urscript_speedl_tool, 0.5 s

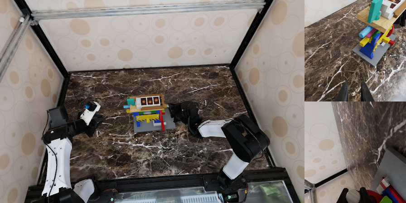R 99 840 512, -47 45 76, 1 87 -50, 15. L -233 726 376, 59 53 61, 72 0 -69, 19. Camera 927, 0 84 54, 100 0 0

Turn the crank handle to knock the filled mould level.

speedl(in_tool([0.002, 0.025, 0.011, -0.02, -0.01, 0.00]), a=5) # right
rq_move(220) # right
speedl(in_tool([0.000, 0.000, 0.000, 0.00, 0.00, 0.00]), a=5) # left
rq_move(204) # left
